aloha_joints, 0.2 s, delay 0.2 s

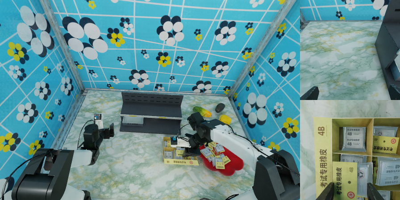R joints 23 92 63 -55 -20 -66, 252 -140 79, -5 35 -94, 100 1 -5, 43. L joints -1 89 22 43 -2 -2, 388 304 82, 92 2 -40, 3 -100 1, 93. Camera -51 45 797, 67 0 -74, 3 -100 3
[-0.024, 1.550, 0.385, 0.755, -0.038, -0.033, 1.00, 0.394, 1.612, 1.096, -0.958, -0.344, -1.158, 0.46]

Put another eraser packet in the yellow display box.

[-0.024, 1.550, 0.385, 0.755, -0.038, -0.033, 1.00, 0.402, 1.625, 1.087, -0.938, -0.342, -1.155, 0.42]
